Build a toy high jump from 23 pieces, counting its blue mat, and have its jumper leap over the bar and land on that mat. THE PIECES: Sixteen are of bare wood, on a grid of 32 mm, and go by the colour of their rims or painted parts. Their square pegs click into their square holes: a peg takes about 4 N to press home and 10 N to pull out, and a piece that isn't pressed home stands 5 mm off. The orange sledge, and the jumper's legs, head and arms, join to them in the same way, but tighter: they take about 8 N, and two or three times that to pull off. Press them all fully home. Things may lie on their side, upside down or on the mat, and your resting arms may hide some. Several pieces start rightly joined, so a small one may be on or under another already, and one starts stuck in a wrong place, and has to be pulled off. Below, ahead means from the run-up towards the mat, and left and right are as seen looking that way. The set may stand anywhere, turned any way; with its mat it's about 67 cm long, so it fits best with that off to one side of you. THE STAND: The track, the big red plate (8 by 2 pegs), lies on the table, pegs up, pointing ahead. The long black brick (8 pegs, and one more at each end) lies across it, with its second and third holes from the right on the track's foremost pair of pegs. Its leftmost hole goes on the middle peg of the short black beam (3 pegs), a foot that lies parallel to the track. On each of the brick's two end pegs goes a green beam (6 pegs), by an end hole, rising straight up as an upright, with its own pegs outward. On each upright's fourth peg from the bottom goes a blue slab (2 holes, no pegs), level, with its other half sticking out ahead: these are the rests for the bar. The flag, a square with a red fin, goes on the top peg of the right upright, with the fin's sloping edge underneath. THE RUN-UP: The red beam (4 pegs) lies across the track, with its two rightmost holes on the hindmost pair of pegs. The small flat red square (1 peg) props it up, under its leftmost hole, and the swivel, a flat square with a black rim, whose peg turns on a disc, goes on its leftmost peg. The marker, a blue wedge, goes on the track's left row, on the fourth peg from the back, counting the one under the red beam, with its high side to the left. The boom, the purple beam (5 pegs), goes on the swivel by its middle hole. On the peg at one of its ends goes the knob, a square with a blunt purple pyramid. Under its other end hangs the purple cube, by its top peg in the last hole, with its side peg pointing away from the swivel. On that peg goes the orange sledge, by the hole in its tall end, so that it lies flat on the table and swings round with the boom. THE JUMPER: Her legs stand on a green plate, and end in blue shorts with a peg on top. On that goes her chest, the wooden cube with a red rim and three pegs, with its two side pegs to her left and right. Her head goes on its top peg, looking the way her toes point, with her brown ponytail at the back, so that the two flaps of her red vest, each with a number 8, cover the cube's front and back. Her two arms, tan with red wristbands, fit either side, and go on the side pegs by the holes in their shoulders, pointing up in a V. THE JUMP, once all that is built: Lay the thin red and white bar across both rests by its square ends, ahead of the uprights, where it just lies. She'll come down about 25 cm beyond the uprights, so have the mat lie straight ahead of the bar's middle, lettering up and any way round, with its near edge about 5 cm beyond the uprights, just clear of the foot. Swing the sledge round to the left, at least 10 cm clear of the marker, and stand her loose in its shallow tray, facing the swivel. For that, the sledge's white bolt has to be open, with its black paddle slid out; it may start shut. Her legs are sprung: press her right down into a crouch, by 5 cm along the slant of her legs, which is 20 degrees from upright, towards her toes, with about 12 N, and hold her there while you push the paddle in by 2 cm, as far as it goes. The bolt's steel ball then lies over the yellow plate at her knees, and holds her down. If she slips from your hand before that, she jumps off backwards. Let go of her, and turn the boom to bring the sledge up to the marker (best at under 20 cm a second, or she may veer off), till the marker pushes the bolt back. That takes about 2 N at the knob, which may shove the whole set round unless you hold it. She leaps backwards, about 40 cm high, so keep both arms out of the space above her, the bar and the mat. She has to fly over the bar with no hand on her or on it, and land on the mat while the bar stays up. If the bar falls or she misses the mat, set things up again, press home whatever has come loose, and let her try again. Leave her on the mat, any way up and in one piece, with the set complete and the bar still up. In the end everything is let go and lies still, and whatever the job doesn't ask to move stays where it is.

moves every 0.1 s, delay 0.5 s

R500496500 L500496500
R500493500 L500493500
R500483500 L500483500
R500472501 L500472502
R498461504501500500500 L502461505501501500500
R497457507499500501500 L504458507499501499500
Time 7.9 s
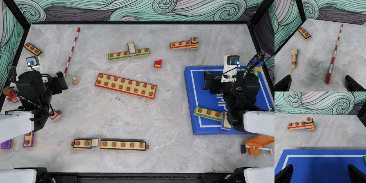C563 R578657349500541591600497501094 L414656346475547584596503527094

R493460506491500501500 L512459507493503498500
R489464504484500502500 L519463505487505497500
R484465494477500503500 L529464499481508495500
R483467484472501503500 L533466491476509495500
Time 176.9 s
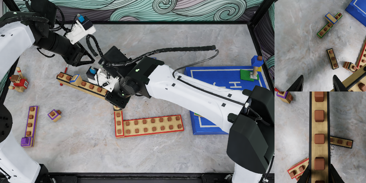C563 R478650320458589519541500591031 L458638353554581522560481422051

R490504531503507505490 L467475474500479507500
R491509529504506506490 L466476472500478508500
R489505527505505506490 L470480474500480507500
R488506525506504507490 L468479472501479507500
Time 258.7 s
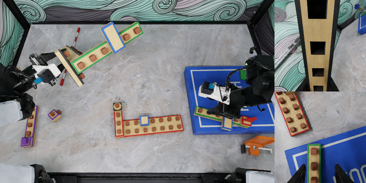C563 R563656312454587517527495596051 L447620343579494561542578454031

hold
R498506501
R495512501501501499500
R493516503
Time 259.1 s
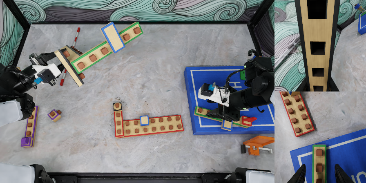C563 R562656311452586514526499596051 L447620343579494561542578454031

R491515507
R493511510503501499500
R494509511503502499500
R495508510502502499500
R495508509
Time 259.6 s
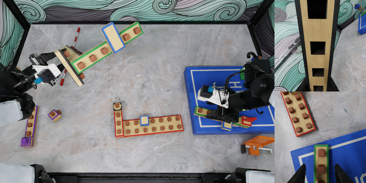C563 R562659309451586513526501597051 L447620343579494561542578454031

R496507508
R496507507
R496507507
R496507507
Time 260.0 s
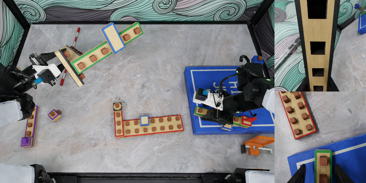C563 R560663310451586513526500597051 L447620343579494561542578454031

R498505507
R499502507
R500501506
R500500506
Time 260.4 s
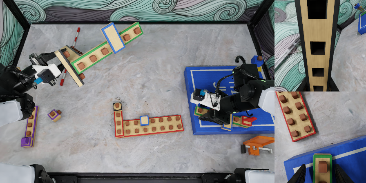C563 R558665310451586513526500597051 L447620343579494561542578454031

R500501505
R500501504
R501501503
R501501502
